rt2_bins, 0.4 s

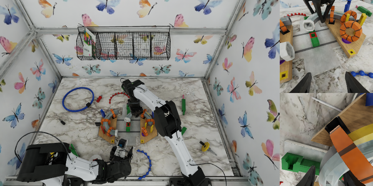R 388 -30 57, -1 2 -100, -94 -33 0, 50. L 171 13 57, 84 -31 -43, -35 -94 0, 60. Camera -122 -60 883, 63 0 -78, 0 -100 0

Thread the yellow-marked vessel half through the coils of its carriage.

0 128 128 127 128 128 128 116 128 128 128 128 128 128 92
